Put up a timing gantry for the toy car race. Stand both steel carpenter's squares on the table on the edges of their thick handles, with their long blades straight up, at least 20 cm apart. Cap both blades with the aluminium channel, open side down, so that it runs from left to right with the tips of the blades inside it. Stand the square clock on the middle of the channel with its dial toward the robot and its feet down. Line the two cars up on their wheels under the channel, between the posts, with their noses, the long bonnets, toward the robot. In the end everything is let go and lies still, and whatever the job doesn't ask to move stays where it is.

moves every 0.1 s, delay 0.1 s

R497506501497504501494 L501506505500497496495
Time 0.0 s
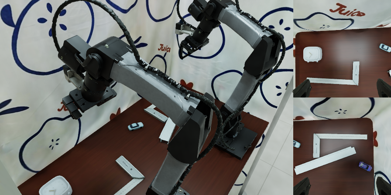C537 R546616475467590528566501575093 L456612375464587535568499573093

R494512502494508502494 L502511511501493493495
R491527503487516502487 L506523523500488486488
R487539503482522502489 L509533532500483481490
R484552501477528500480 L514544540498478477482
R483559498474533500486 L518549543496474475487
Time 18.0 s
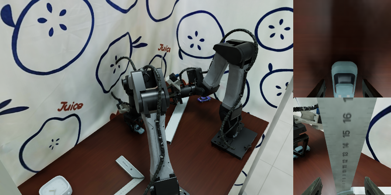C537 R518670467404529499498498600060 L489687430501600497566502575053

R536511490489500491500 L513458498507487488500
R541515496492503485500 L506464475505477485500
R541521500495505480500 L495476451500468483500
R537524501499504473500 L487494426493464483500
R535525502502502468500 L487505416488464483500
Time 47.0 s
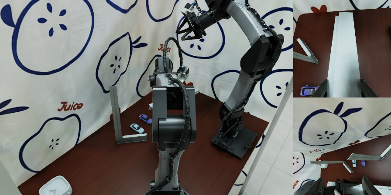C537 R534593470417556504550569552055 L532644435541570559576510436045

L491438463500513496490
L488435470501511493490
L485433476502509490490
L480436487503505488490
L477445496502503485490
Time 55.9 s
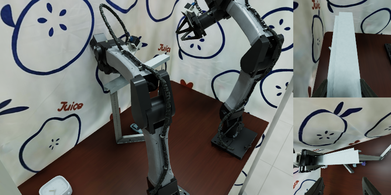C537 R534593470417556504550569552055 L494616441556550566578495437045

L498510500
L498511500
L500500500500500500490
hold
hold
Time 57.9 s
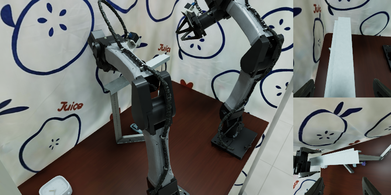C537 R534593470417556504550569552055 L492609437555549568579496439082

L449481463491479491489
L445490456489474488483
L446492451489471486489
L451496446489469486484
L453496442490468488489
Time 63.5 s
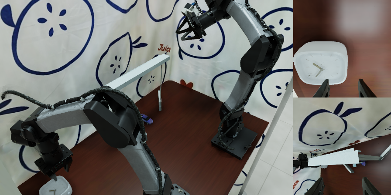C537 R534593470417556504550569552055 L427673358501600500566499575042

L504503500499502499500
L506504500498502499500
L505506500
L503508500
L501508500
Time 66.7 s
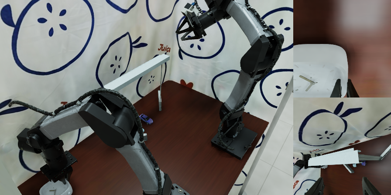C537 R534593470417556504550569552055 L430681357505600496567500575010

L502451504496501504490
L499432513495503512490
L500417519494504519490
L504409523494505525490
L508410523495505527490
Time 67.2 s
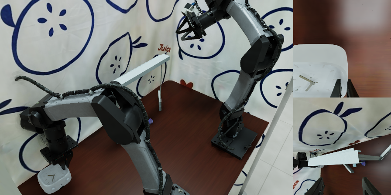C537 R534593470417556504550569552055 L431663364497600492570509571010

L512414521496504529490
L511417520497503530490
L510418522500502533490
L509417523503502536490
L508417525507501538490
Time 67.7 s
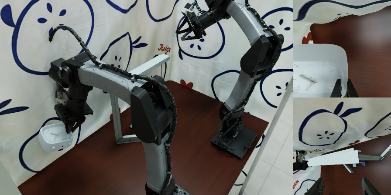C537 R534593470417556504550569552055 L438634377463593492571534562010

L506416527510501540490
L504416533515500541490
L504416537519499541490
L507418541523498539490
L510418543527498538490
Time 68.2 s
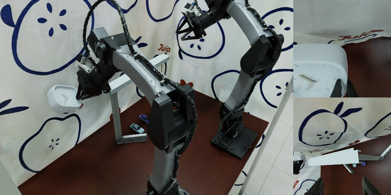C537 R534593470417556504550569552055 L446611392431572506560554559010

L517422544532498534490
L522425544535498531490
L530434543537499526490
L535443543537499522490
L542452541538500516490
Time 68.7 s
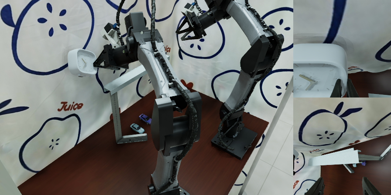C537 R534593470417556504550569552055 L459594414414542530550553569010

L545456538539500513490
L549462534540501508490
L552468531539501505490
L555474527539502501490
L557480525538503498490
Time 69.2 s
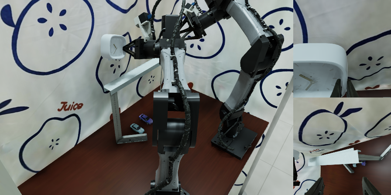C537 R534593470417556504550569552055 L483588432416519551554533577010

L554489523534505495490
L550494521532506493490
L529501518525504493490
L512505517519502494490
L496504511514499496490
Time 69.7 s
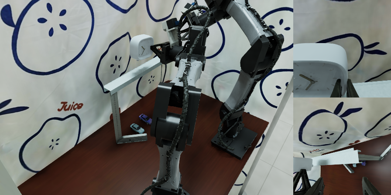C537 R534593470417556504550569552055 L506593442424508564565512575010

L490502507510498497490
L489495502509498498490
L492490500509499498490
L495488499508500498490
L496488499507500498490
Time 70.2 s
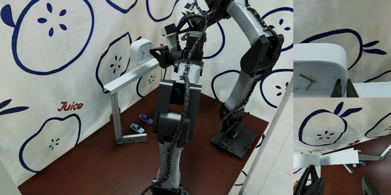C537 R534593470417556504550569552055 L505597445423507564564508577010

L495488499507500499490
L495488499507499499490
L495488499507499499490
L495489498506499499490
L495490498506499499490
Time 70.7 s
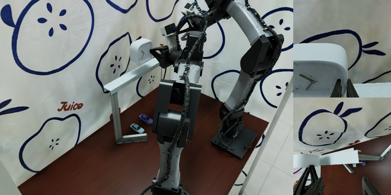C537 R534593470417556504550569552055 L505597445423506564564506576010

L495490498506499499490
L495490498506499499490
L495490498506499499490
L495490498506499499490
L496490498505500499490
L497492498503500500490
L499493498
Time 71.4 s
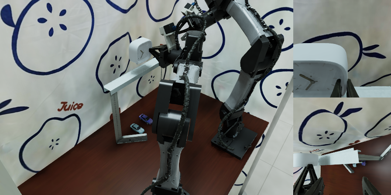C537 R534593470417556504550569552055 L504596445423505563564503577010

L499494498
L499495498
L499495498
L499495498
L499495498
L499495498
L500496498
L500496498
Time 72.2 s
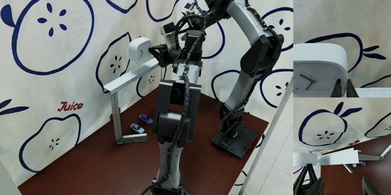C537 R534593470417556504550569552055 L504595445423504563563503577010

L500496498
L500502498
L500508498
L500507498
L500506498
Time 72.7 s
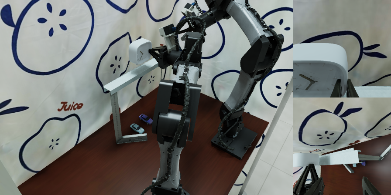C537 R534593470417556504550569552055 L504598445423504563563504577010

L501503498503500499490
L501505498503500499490
L501503498
L501502499
L501503499
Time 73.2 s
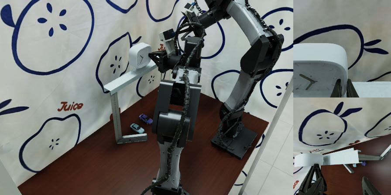C537 R534593470417556504550569552055 L504601445423504563563504577010

L502505499
L502506499
L502503499
hold
L502498500
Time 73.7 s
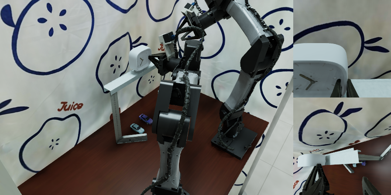C537 R534593470417556504550569552055 L503603445423504563563503577010

L502498500
L502499500
L502499500
L502499500
L502499500
L502499500
L502499500
hold
L502500500501501499490
L502501500502500499490
L501502500
L501503500
L501505500
L501506500
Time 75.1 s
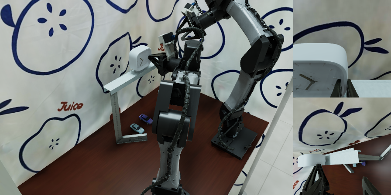C537 R534593470417556504550569552055 L503603445423503563563501577010

L501506500
L501506501
L501506501
L501506501
L501508501
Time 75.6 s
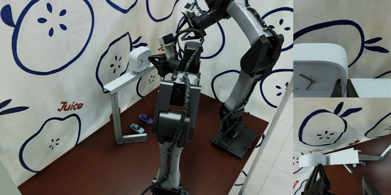C537 R534593470417556504550569552055 L503604445423503563563501577010

L501508501
L501508501
L501508501
L502508502
L502510502
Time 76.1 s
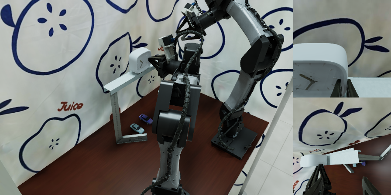C537 R534593470417556504550569552055 L503605444423503563563500577010

L501511502
L501512502
L502512502
L500500500500500500490
hold
